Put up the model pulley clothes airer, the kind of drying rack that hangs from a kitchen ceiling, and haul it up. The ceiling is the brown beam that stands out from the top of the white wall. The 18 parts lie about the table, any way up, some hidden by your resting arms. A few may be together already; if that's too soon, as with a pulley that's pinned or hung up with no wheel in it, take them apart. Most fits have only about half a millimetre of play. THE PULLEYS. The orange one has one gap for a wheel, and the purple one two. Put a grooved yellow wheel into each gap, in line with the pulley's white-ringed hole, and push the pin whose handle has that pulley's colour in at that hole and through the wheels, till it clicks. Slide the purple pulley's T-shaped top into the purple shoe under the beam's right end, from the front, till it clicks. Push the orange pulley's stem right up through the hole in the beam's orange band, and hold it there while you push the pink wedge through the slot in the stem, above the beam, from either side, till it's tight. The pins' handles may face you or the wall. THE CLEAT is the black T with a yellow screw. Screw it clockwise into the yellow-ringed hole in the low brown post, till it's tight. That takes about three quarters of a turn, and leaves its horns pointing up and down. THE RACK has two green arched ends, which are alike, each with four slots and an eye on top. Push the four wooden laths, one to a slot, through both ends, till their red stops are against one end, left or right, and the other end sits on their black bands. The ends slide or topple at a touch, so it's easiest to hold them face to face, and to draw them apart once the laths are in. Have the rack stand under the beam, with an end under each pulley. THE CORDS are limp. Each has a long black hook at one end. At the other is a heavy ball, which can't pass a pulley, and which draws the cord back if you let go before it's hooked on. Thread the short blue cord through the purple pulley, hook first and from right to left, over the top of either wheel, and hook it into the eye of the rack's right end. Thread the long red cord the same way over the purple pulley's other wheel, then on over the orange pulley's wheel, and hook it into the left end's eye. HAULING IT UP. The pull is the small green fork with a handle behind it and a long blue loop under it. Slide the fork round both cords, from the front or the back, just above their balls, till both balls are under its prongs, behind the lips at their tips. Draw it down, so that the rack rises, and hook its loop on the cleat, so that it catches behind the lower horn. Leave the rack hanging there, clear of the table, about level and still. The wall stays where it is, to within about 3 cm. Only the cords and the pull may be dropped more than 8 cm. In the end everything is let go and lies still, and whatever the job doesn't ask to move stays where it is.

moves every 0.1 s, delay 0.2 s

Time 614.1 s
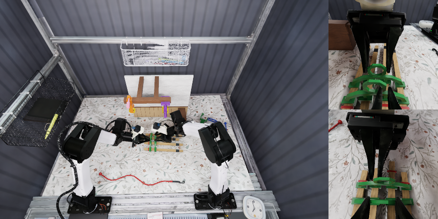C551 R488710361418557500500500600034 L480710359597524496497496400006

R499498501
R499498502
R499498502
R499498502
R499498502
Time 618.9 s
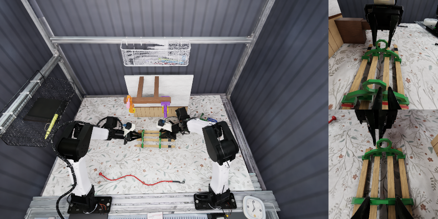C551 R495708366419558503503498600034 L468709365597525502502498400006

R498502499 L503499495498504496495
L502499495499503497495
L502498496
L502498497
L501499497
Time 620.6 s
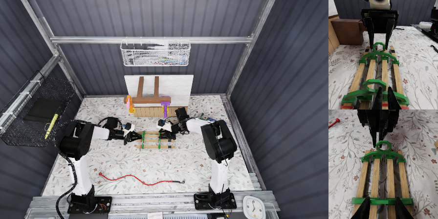C551 R494710366417556500501500600034 L468710364598521498499496400005

L500501501500500500508
R501502501 L500502501
R501502500 L500502501
R501502500 L500501502
R501502500
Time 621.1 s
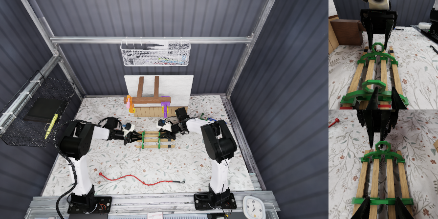C551 R494710366417556501501500600034 L468710363598520498498495400016

R501502499 L499501502
R501502499 L498500501
L495500501
L492499500
L486498500
L481498499
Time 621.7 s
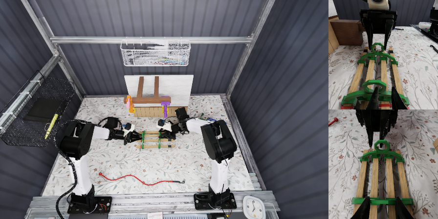C551 R494710367418557501501500600034 L468710364598521497498497400016

L481498498499500505485
L483500496499501510485
L485502495499502514500
L484506495499502517500
L474513497497501514500
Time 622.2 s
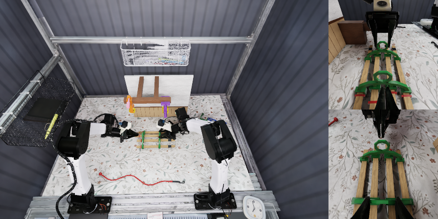C551 R494710367418557501502500600034 L462707367597526499498501400000

L466518499496501510500
L470519498495500507500
L475521495494501505500
L482518493494502504500
L485516497496502503500
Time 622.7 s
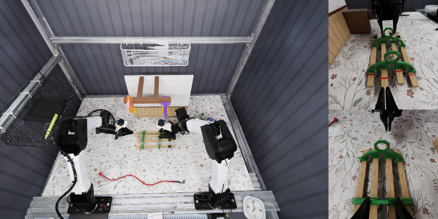C551 R494710367418557502502500600034 L453710371594535500499503400000

L488513496496502503500
L490512494495501503500
L493512494495501503500
L495512494495501503500
L494513494495501503500
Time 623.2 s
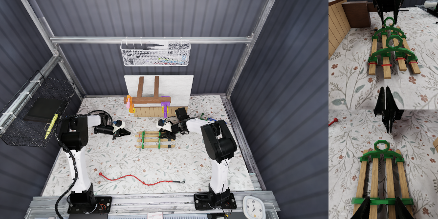C551 R494710367417556502502500600034 L449715373593535499497504400000

L495513495495500502500
L497512494495500502500
L498510494495500502500
L499508494496500502500
L500507494496500502500
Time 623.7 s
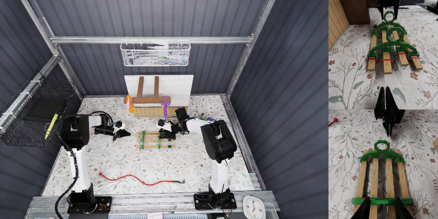C551 R494710367417556502502500600034 L448718373593536498497503400000

L500507493496500502500
L499507492495500502500
L499506491494500502500
L499506490493500502500
L500506490493500502500
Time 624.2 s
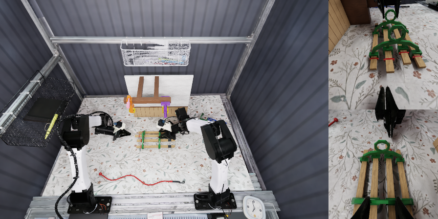C551 R494710367417556501502500600034 L448719374593536499497506400000

L499506491493500502500
L499504492494500502500
L499502495496500501500
L500501497
hold
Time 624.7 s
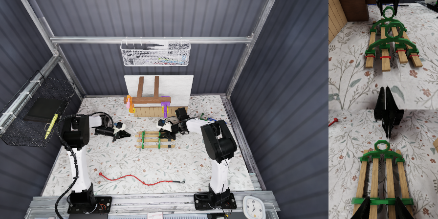C551 R494710367417556501502500600034 L448720372593537497497501400000

hold
hold
hold
L505500500
L510500499
L514499500
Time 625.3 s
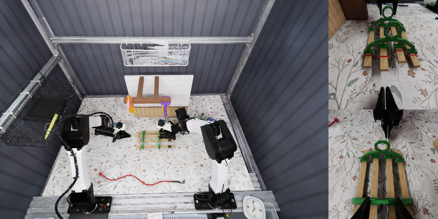C551 R494710366417556501502500600034 L448720372593538497497498400000

L518496503503501500500
L518492507506500500500
L516489510507500499500
L513487510507499499500
L512487510508500500500
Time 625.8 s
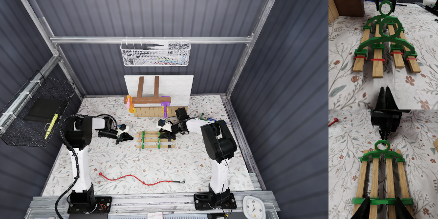C551 R494710366417556501502500600034 L453724369593537494497493400000

L509487509508500500500
L509487509508500500500
L510487509508500500500
L508487508508500500500
L508487508508501501500
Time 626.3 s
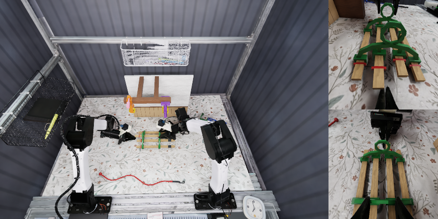C551 R494710366417556501501500600034 L456724369593537495498492400000

L508487508508501501500
L507487508508501501500
L507487508508501501500
L505487508508500500500
L504487507508500500500
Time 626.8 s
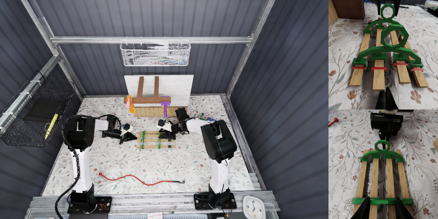C551 R494710366417556501501500600034 L459724369593537495497492400000

L504487507508500500500
L503487507508501500500
L503487507508501500500
L503487507508501500500
L503488507508501500500
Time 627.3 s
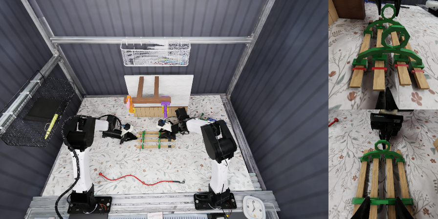C551 R494710366417556501501500600034 L459724370593537495498493400000

L502489506506501500500
L501492504504500499500
L500496503
L500497502
L500498501
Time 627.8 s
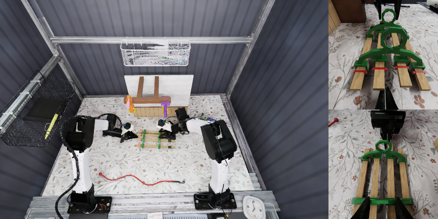C551 R494710366417556501501500600034 L460721371592538497497498400000

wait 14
L499499500
L497499500
L495499500
L493499500
L490499499
L487499498
L489494494499500500540
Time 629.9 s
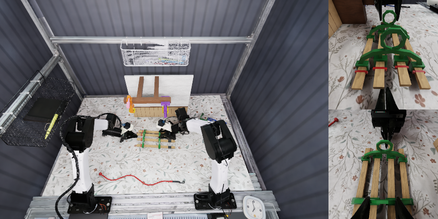C551 R494710366417556501501500600034 L458720372593538497497500400000

L491490490498500501540
L499482487498501502534
L505476485498501502511
L514475484497501504506
L520477484495500506500
